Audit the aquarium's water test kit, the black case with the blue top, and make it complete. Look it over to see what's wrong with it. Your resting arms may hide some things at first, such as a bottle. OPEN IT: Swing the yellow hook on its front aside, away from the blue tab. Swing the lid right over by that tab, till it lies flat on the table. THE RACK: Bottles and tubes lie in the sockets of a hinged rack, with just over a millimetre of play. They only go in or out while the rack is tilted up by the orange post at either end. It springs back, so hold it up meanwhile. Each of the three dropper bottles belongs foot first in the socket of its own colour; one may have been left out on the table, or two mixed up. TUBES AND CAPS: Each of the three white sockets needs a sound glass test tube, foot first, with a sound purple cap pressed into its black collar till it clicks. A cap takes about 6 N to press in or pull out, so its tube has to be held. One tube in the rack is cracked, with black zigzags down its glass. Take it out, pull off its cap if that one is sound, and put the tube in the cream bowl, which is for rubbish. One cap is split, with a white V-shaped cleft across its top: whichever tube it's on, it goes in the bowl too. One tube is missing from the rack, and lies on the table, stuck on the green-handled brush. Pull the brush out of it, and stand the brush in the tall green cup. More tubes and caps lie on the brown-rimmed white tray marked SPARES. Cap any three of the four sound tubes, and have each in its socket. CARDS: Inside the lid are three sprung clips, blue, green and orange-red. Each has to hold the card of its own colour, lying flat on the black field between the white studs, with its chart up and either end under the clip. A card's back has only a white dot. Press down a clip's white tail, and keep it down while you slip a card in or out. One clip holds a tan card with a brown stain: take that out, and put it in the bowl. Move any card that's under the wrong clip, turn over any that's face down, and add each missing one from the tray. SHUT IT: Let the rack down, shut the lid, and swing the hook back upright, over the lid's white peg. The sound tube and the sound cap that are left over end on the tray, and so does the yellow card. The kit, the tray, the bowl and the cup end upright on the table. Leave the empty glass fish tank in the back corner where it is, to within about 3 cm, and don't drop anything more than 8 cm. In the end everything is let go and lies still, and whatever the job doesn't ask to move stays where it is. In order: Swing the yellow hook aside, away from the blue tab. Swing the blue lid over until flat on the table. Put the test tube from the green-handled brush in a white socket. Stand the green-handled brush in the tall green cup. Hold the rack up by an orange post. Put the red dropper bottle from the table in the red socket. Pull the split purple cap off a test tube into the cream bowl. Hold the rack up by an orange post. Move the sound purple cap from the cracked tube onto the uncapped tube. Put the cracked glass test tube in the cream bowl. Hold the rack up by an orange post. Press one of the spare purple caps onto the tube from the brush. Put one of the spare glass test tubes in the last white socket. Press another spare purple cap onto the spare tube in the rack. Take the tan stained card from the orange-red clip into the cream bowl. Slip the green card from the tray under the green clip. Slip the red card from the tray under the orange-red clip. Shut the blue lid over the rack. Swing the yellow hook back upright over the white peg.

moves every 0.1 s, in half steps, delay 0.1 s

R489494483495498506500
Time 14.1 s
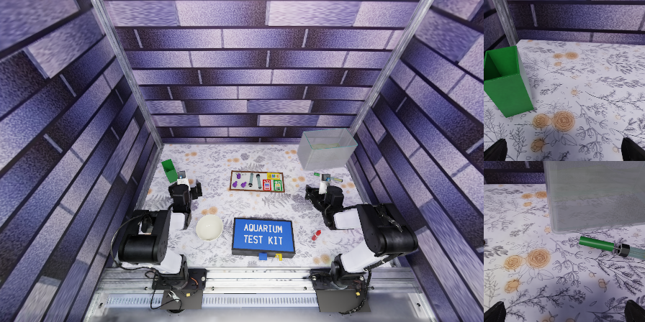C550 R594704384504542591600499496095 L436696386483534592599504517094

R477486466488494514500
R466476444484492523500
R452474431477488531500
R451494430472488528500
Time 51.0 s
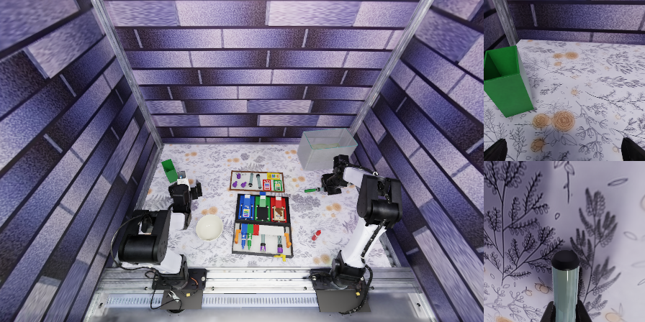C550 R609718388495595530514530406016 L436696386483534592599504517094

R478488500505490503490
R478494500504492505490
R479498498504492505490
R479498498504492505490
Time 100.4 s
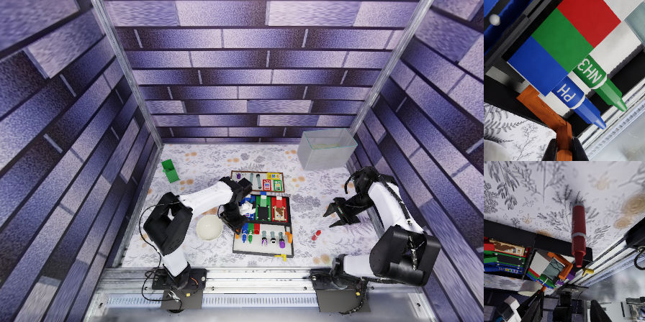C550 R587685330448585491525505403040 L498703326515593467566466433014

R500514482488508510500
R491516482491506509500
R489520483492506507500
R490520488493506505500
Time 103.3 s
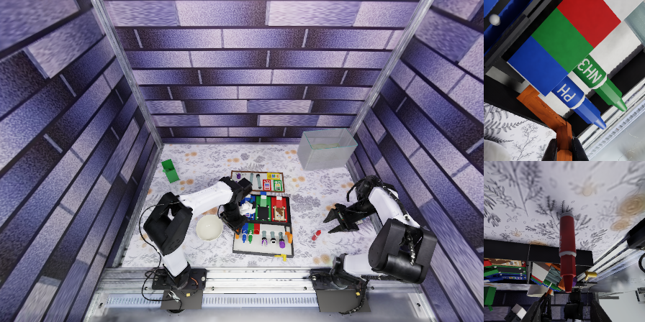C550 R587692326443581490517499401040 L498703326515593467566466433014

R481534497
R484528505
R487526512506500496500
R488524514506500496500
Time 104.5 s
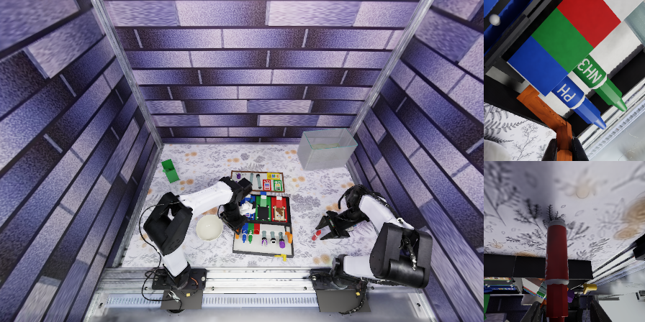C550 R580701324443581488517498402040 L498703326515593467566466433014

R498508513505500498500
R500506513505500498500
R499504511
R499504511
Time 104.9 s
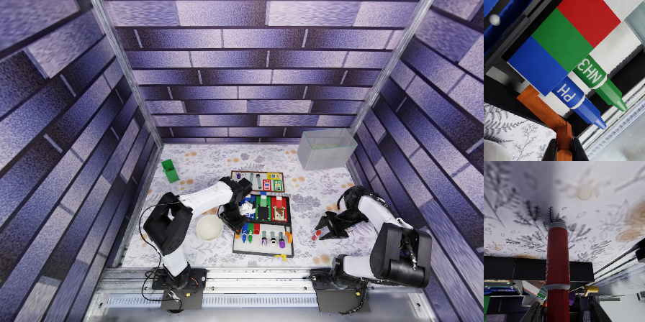C550 R580702324443581489517498401040 L498703326515593467566466433014

R500504509
R499504506
hold
hold
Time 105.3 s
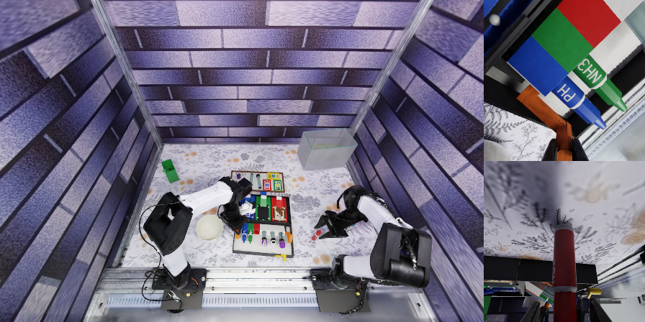C550 R580702325444582490517500401040 L498703326515593467566466433014

hold
hold
hold
R501500498500500500492
R501500498500500500492
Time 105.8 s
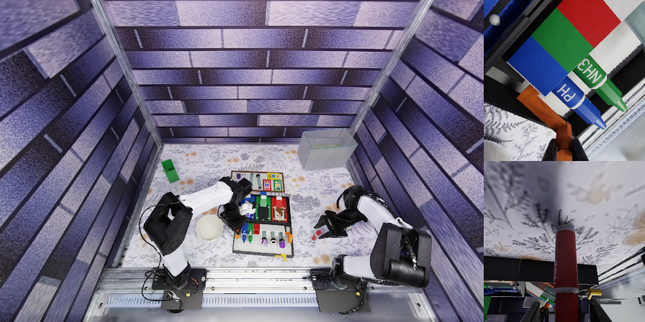C550 R580702325444582490517500401037 L498703326515593467566466433014

R501500498500500500484
R501500498500500500484
R501500498500500500484
R500498500500500500488
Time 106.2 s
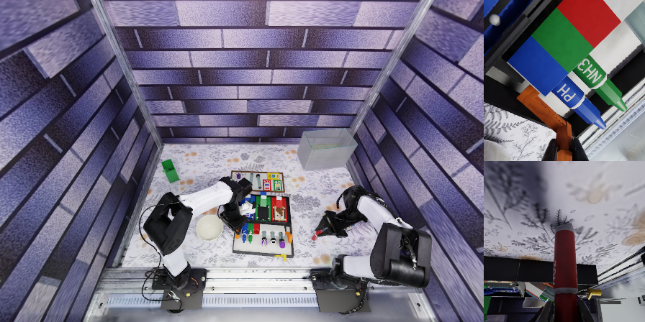C550 R580702325444582490517500401017 L498703326515593467566466433014

R500498500500500500491
R500498500500500500493
R500498500500500500494
hold
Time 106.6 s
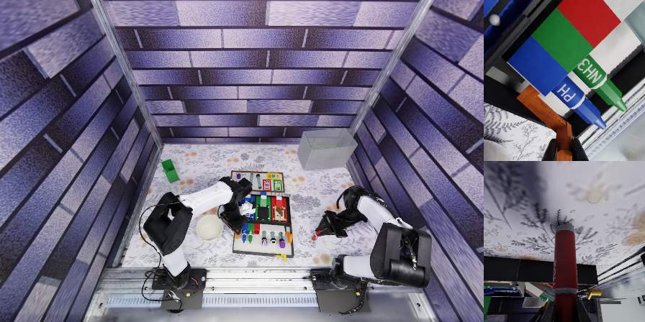C550 R580702325444582490517500401016 L498703326515593467566466433014

hold
R500480500
R500460500
R482428495507490495490
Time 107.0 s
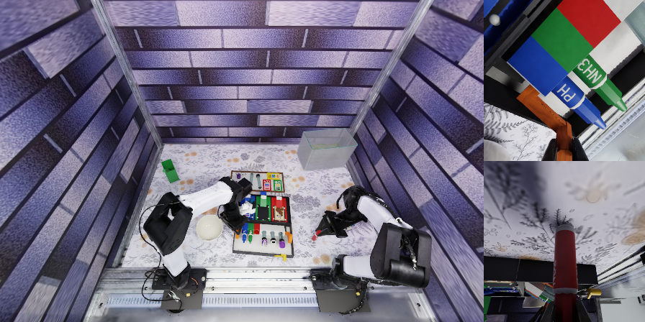C550 R580701325443582490517500401016 L498703326515593467566466433014

R464404491515482488490
R445402481520474483490
R439412473518474478490
R440432472515476474490
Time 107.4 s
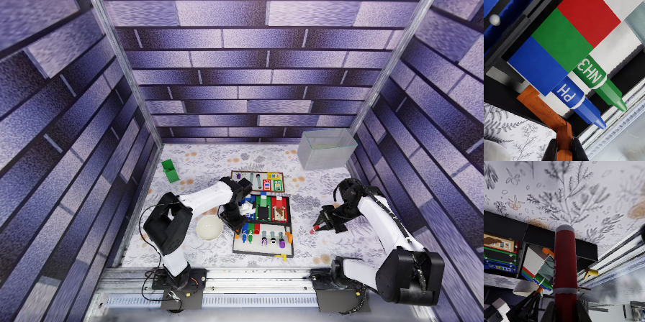C550 R571686324449586493534513407016 L498703326515593467566466433014

R444444478519478472490
R448452487523480469490
R448456496529482470490
R447464502532482469490
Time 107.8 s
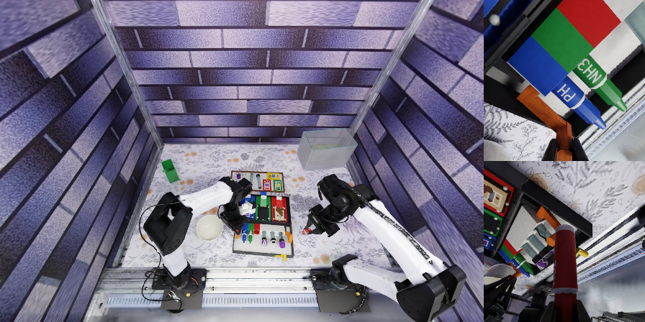C550 R559677317461592492555516418016 L498703326515593467566466433014

R444470508535484471490
R444480514537484472490
R440484516541484474490
R435490521543482477490
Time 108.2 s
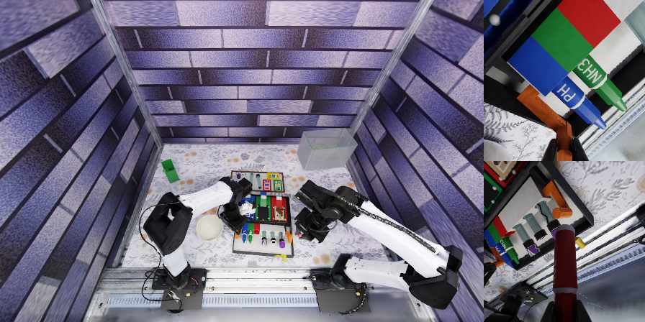C550 R550674312476597497572516432016 L498703326515593467566466433014

R430492523545480478490
R427500523546480481490
R425504524545478483490
R423512523547476483490
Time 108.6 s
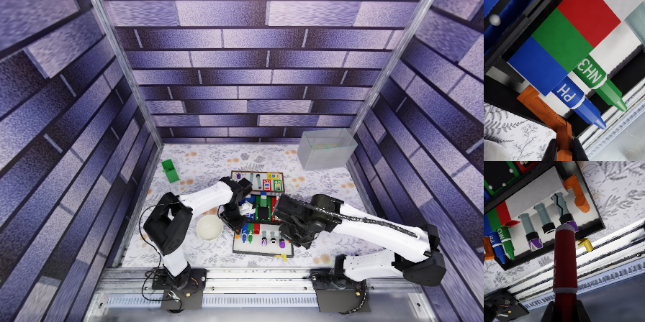C550 R539676309489599509585514449016 L498703326515593467566466433014

R419516522546474485490
R417524518548472486490
R414530519547470488490
R415538517545470487490
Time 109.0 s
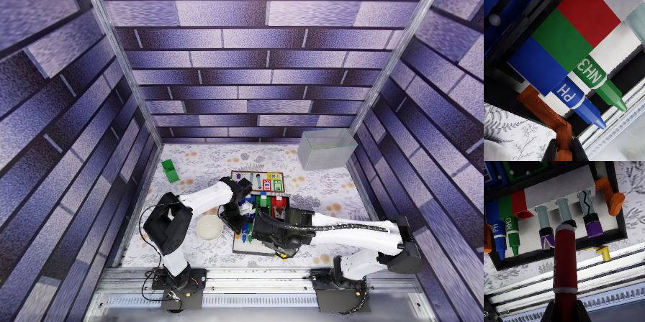C550 R529682307498597523594510467016 L498703326515593467566466433014

R415542517544470489490
R427530519537474494490
R443532520531480500490
R455530522525488504490
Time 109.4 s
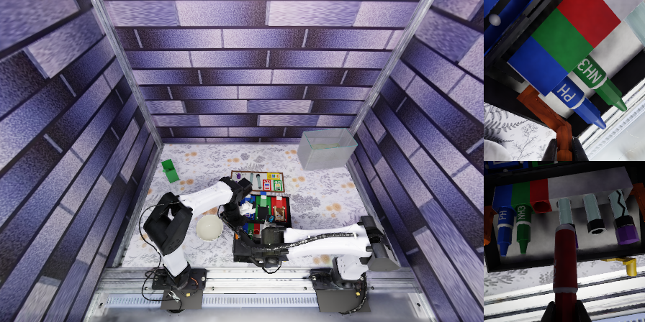C550 R521690306502594533598505480016 L498703326515593467566466433014

R463536519522490505490
R470542514520492501490
R475532514518492500490
R477522519516494504490
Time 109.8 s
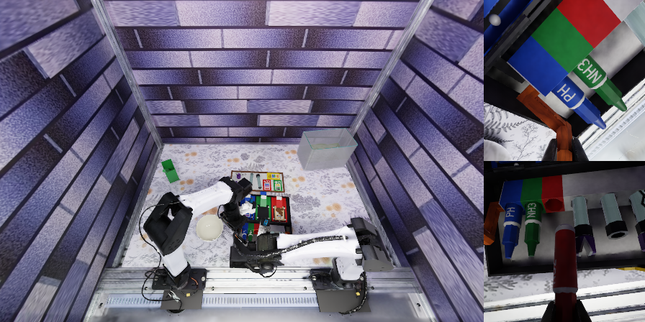C550 R518697306501593538599506484016 L498703326515593467566466433014

R482516527514496503490
R487516529514496503490
R488516532513498502490
R490518533513498500490
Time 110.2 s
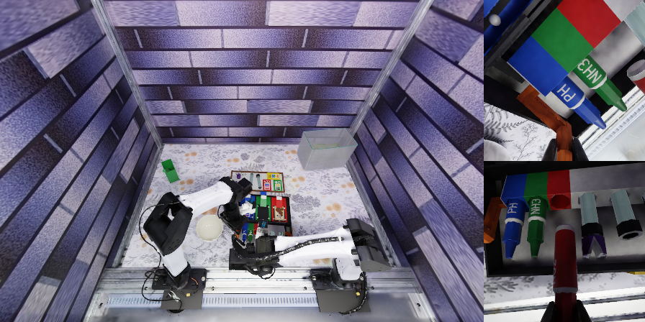C550 R517699307499592538599507486016 L498703326515593467566466433014

R489516535513498502490
R491514531513498500490
R491510527513498500490
R490506524513498500490
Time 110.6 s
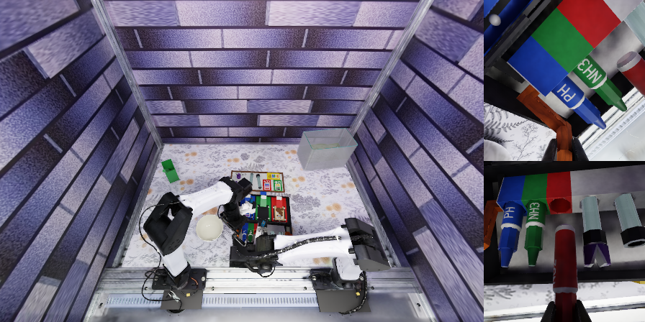C550 R517701308499592538599507487016 L498703326515593467566466433014

R493504523513500500490
R494504524513500500490
R494504524513500500490
R494504524513500500490
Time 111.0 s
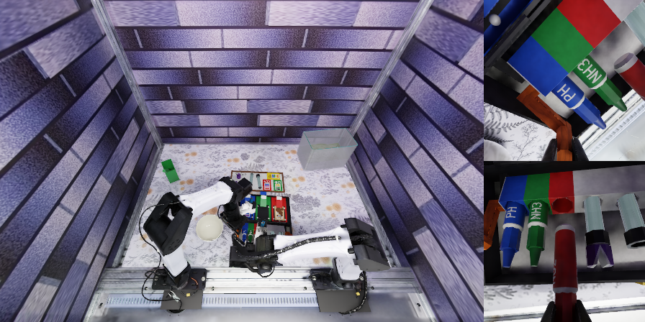C550 R516701309498592539599507487016 L498703326515593467566466433014

R494502520512500499490
R495500513507500499490
R498498508
R498496504
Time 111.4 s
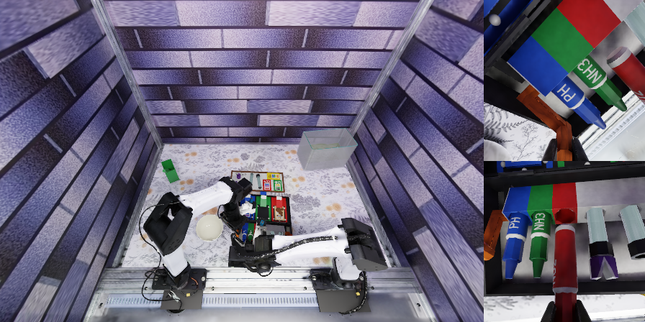C550 R516702311499590543599507487016 L498703326515593467566466433014

hold
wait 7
R501502503
R503506508
R504508509
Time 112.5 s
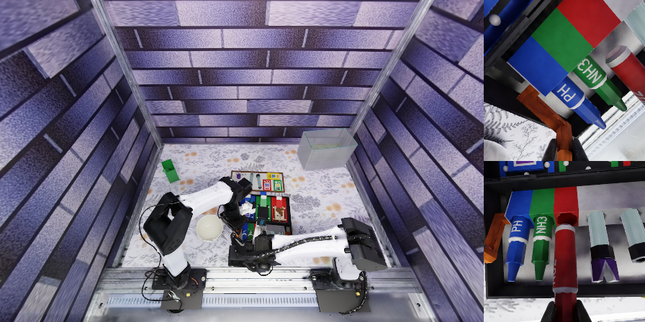C550 R516701312499590544599507487016 L498703326515593467566466433014

R504510506
R504510502
R504510500
R507510499
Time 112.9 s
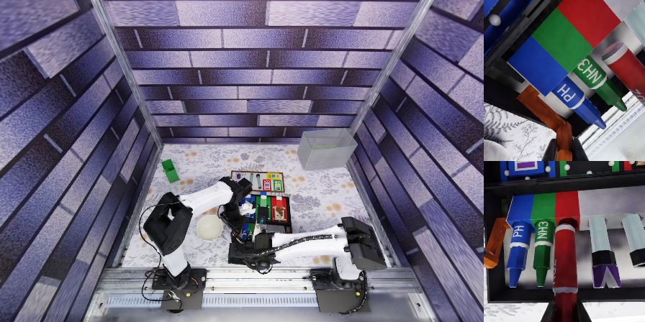C550 R515701313498590544599508487016 L498703326515593467566466433014

R507510499
R507510499
R505506498
hold
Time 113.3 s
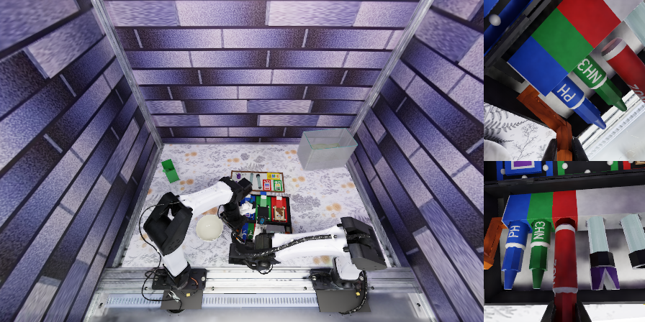C550 R516702313499590544599507487016 L498703326515593467566466433014

hold
R499500502
R500502504
R501502507
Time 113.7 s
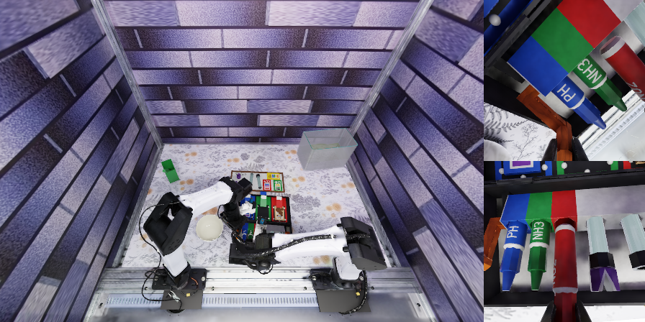C550 R516703313499590544599507487016 L498703326515593467566466433014

R501504507
hold
hold
hold
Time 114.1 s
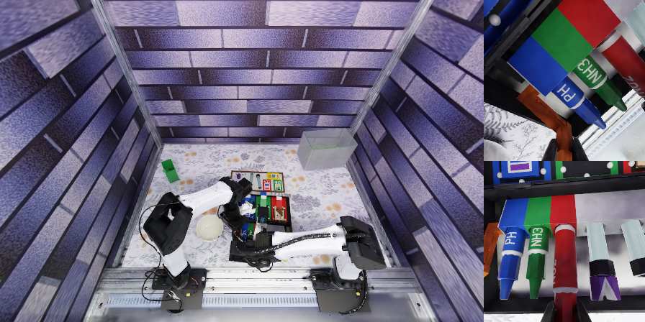C550 R516703314499590544599507487016 L498703326515593467566466433014

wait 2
R502502501
R503502504
R501504507
R500504509
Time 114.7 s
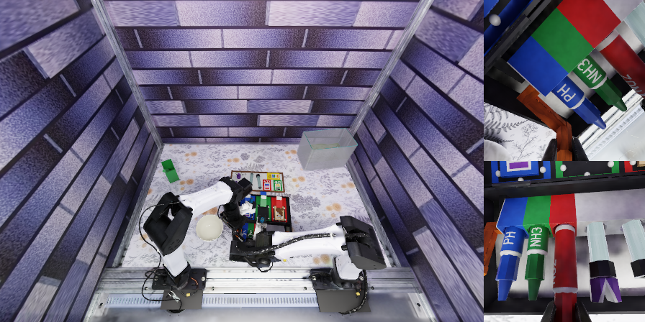C550 R517704315499590543599507487016 L498703326515593467566466433014

R499502506
R500500504
hold
hold
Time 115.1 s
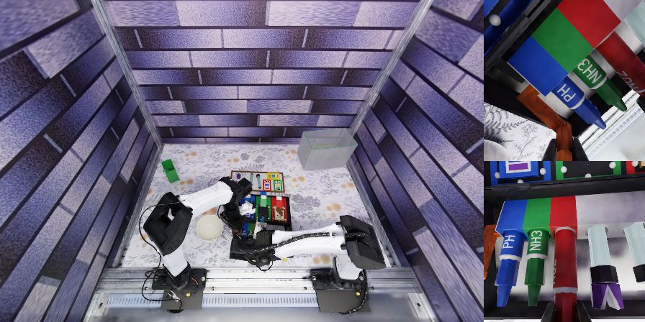C550 R517704315499590543599507487016 L498703326515593467566466433014

R500500504502500501509
R500502509
R502506514
R502508519
R501510521
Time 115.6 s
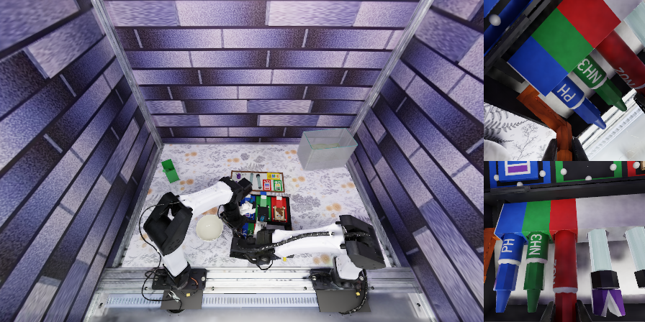C550 R517705317499590543599508487016 L498703326515593467566466433014

R502508519
R501508516
R501508516
R503508517
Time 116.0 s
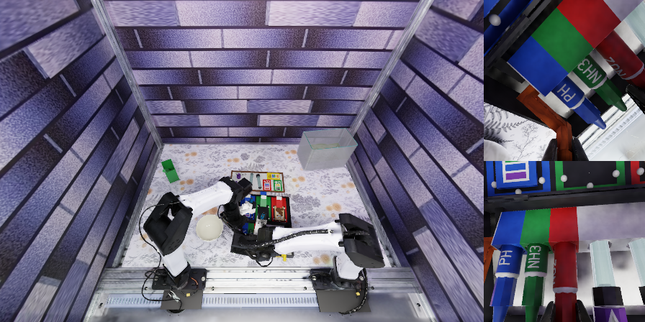C550 R517707319498590543599508487016 L498703326515593467566466433014

R503508517
R500508513
R500504509
R501504507
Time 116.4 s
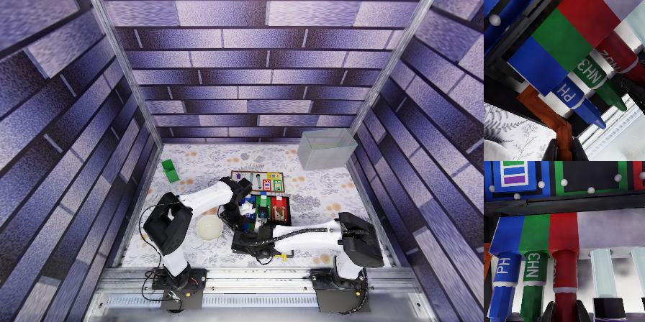C550 R517707320498591542599508488017 L498703326515593467566466433014

R501504507
R501504507
R504504506
R504504506
R504504506
R502504505
hold
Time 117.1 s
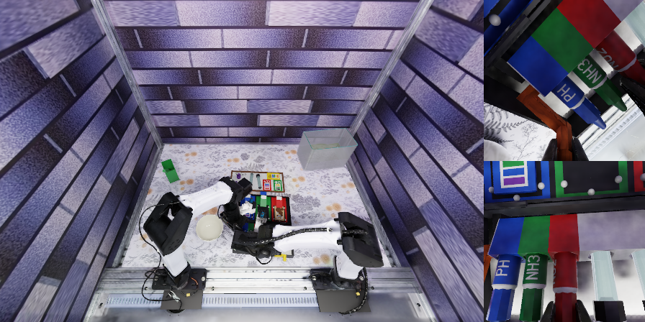C550 R517708321498590543599508487017 L498703326515593467566466433014

hold
hold
hold
hold
R500498500500500500514
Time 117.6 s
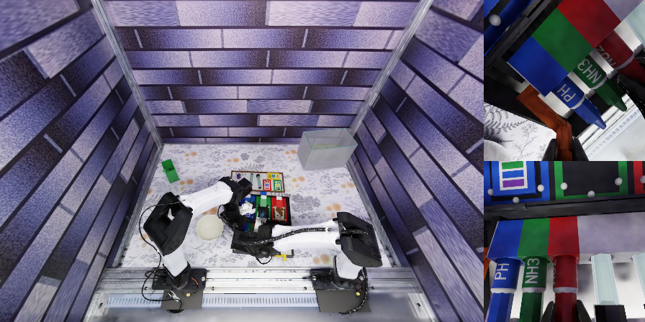C550 R517708321498590543599508487017 L498703326515593467566466433014

R500498500500500500507
hold
hold
R500500496
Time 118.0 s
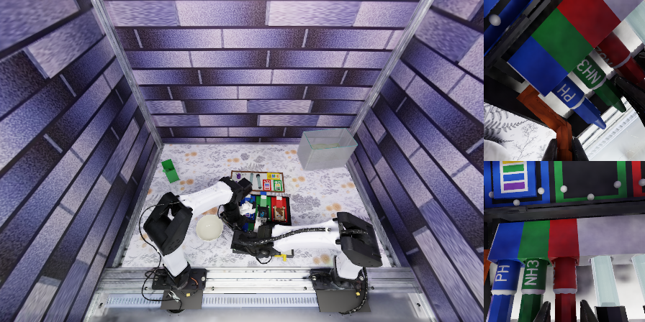C550 R517708322499590544599508487024 L498703326515593467566466433014

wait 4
R499484488
R500470482
R499442470
R499418459497500505500
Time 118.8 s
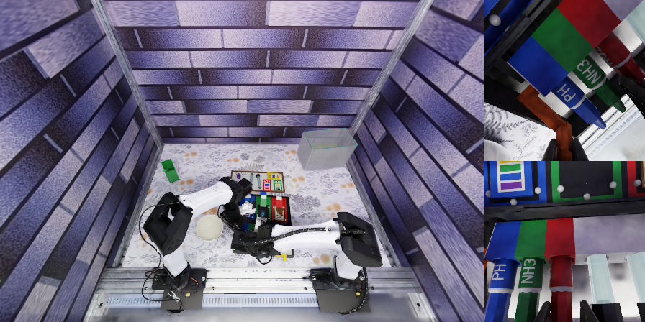C550 R518707321500590544599506487024 L498703326515593467566466433014

R511424474486502515500
R526438498472504524500
R537468515461506527500
R541494521457502527500
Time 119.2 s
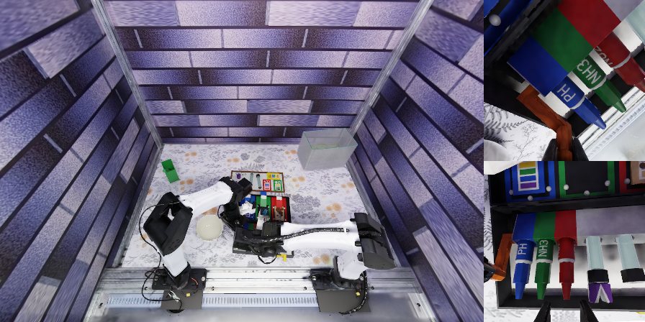C550 R520696320493593536598514484024 L498703326515593467566466433014

R529514510456496529500
R512518504457490532500
R496512498466490532500
R487508498474488529500
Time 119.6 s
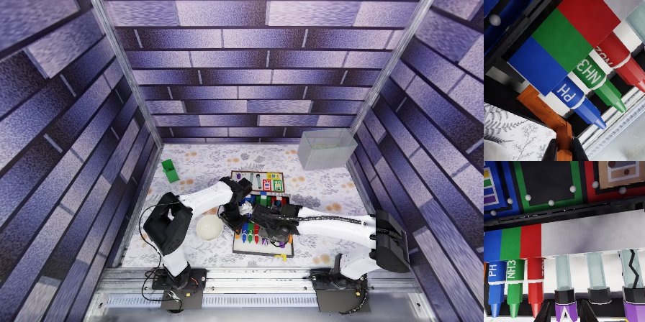C550 R529700324486598517595518476024 L498703326515593467566466433014

R485504494479490528500
R484502496485490526500
R487500500488494523500
R487498503489494521500
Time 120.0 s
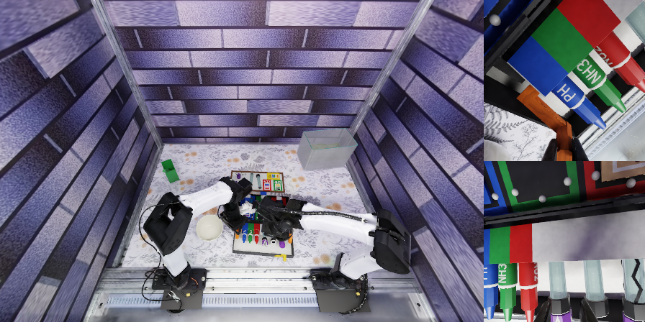C550 R529703324480598507595522476024 L498703326515593467566466433014

R489498503489494521500
R489498503489494521500
R488496501493494519500
R483492498496494516500
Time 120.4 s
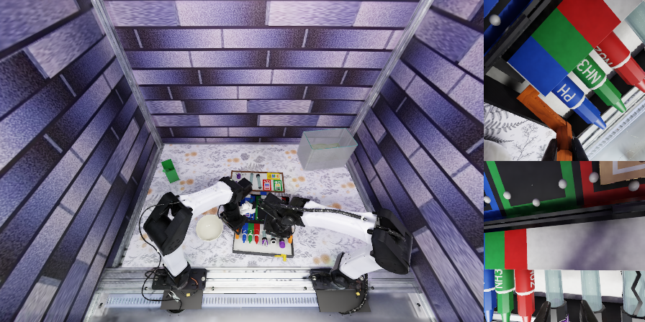C550 R531704326475597503594524474024 L498703326515593467566466433014

R483488498500494513500
R483488498501496512500
R486490497499496511500
R487490498499498511500
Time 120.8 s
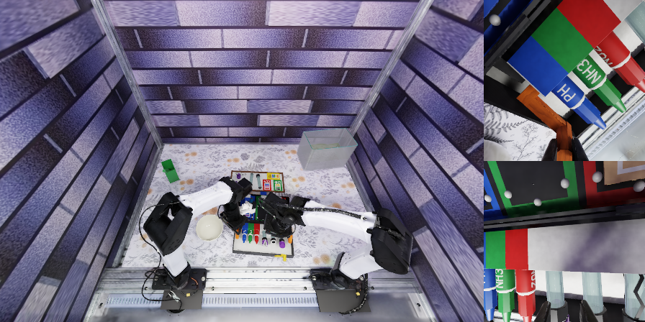C550 R530704326474596502593526475024 L498703326515593467566466433014

R489490499500498509500
R493492501501498507500
R496494500
hold
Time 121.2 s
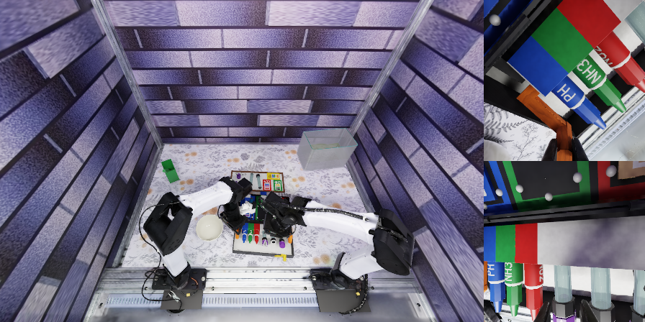C550 R528703325469595501592530477024 L498703326515593467566466433014

hold
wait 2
R499510502
R495518502499498502500
R492526503
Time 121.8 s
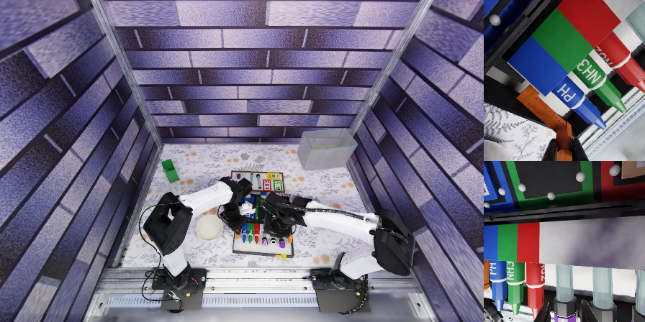C550 R528703325469595501592531477024 L498703326515593467566466433014

R487530503499496502500
R487530503
R490528502
R490526502
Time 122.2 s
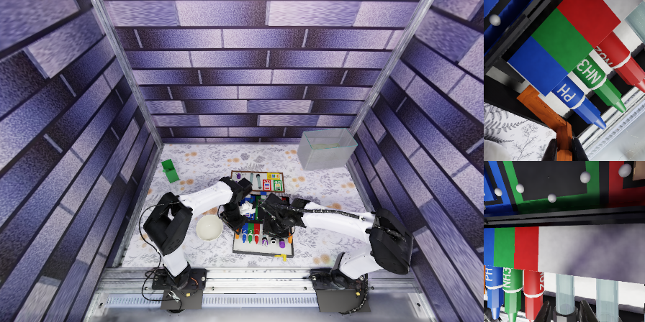C550 R527706326467595501592532478024 L498703326515593467566466433014

R491526500
R489528499
R490530497
R492524498
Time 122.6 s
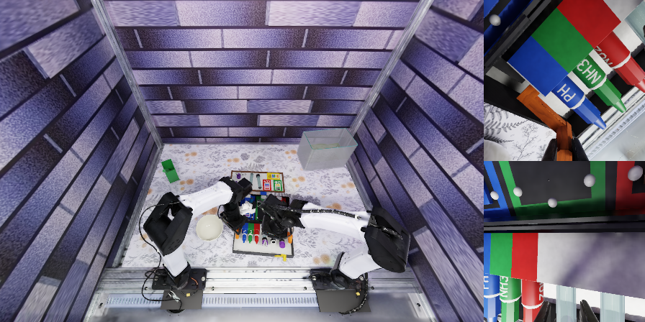C550 R526709326467594501592533478024 L498703326515593467566466433014

R495518497
R497514496
R497512496
R498512495
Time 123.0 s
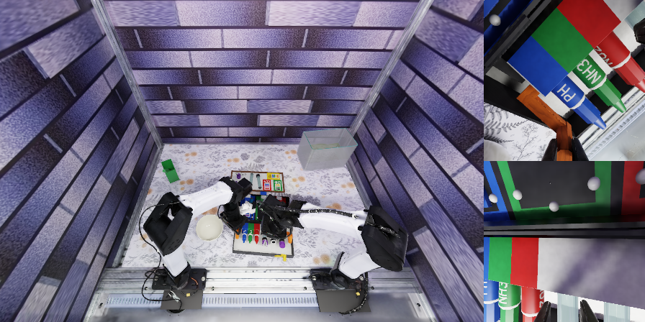C550 R526709327466594502592533478024 L498703326515593467566466433014

R498512495
R500512496
R499508497
R499502497
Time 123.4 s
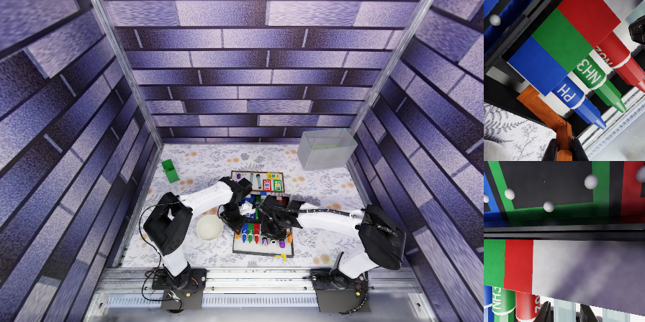C550 R526711326468595501592531478024 L498703326515593467566466433014

hold
hold
hold
hold
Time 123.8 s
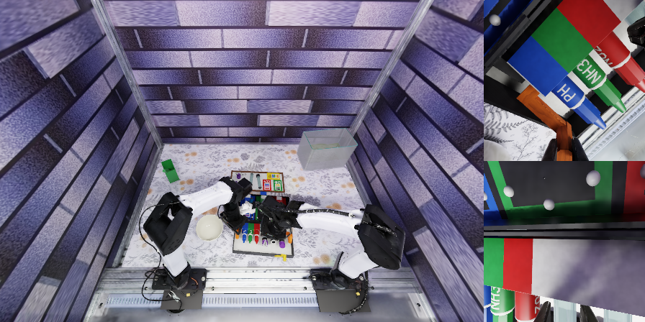C550 R526711326468595500592531478024 L498703326515593467566466433014

R500500500500500500495
R500500500500500500495
R500500500500500500495
R500500500500500500495
R500500500500500500495
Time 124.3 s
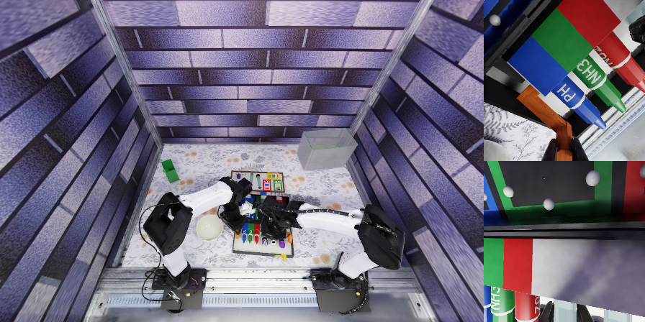C550 R526711326468595501592531478018 L498703326515593467566466433014

R500500500500500500495
R500500500500500500495
R500500500500500500495
R500500500500500500508
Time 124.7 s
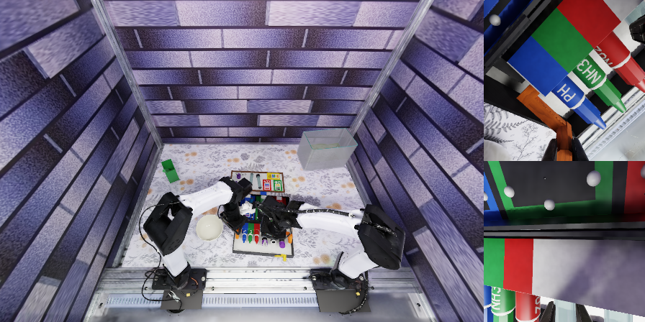C550 R526711326468595501592532478017 L498703326515593467566466433014

hold
R499498497496502498500
R500496496494504499500
R497490487492504498500
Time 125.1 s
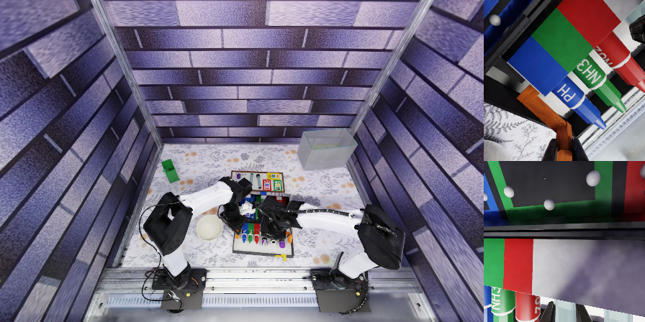C550 R526711326468595501592531478017 L498703326515593467566466433014

R497484480490504497500
R498480474492504498500
R498478470494502499500
R498474465
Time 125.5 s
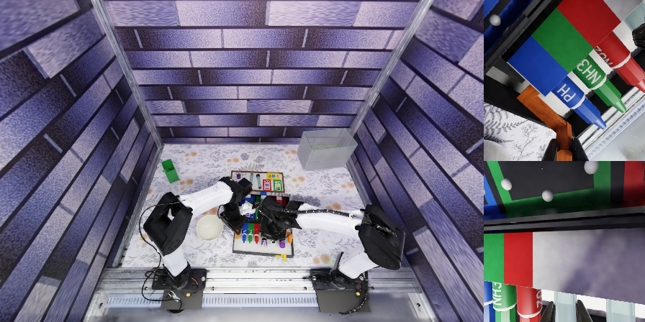C550 R525710325469595500592530475017 L498703326515593467566466433014

R496470460
R497464453
R500462453
R500444464
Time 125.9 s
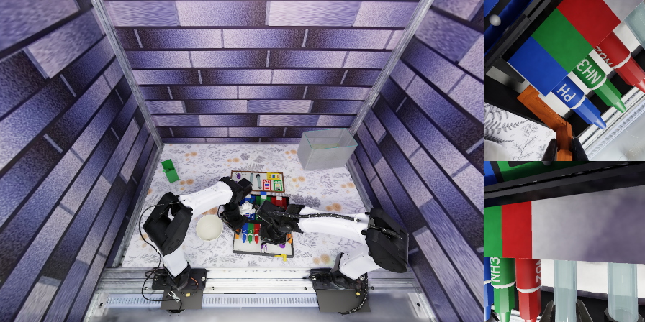C550 R524707318469595498592529476017 L498703326515593467566466433014

R501428480
R500436496
R500454500
R505476498
